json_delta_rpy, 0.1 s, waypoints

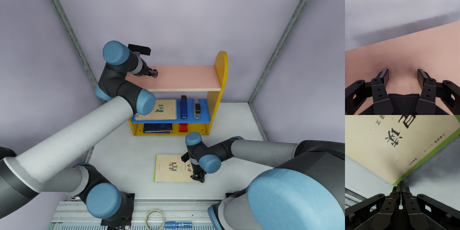R 138 -122 24, -34 -22 -91, 65 -75 -6, 1. L 519 153 438, 64 -23 -73, -34 -94 0, 50. Camera -133 32 898, 64 1 -77, 0 -100 -1

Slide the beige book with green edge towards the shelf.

{"right": {"position": {"x": 1.2, "y": 4.0, "z": 11.4}, "rotation": {"roll": 0.0, "pitch": -0.1, "yaw": -0.5}, "grip": 0.05}, "left": {"position": {"x": 0.1, "y": 0.0, "z": -6.5}, "rotation": {"roll": 0.2, "pitch": 0.8, "yaw": 0.0}, "grip": 0.58}}
